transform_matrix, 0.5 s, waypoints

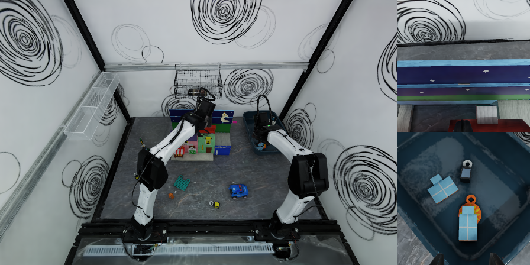R 445 -323 157, 51 -40 -76, -62 -78 0, 40. L 493 36 257, 76 -4 -64, -5 -100 0, 0. Camera -128 55 890, 64 0 -77, -1 -100 0
right matrix: 0.597 -0.622 0.507 0.445 -0.473 -0.783 -0.404 -0.323 0.648 0.001 -0.762 0.157; gripper: 0.040
left matrix: 0.644 -0.045 0.764 0.493 -0.026 -0.999 -0.037 0.036 0.765 0.004 -0.644 0.257; gripper: 0.000

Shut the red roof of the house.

right matrix: 0.596 -0.625 0.504 0.444 -0.475 -0.781 -0.406 -0.325 0.647 0.003 -0.762 0.157
left matrix: 0.643 -0.044 0.765 0.498 -0.027 -0.999 -0.035 0.034 0.765 0.002 -0.644 0.234
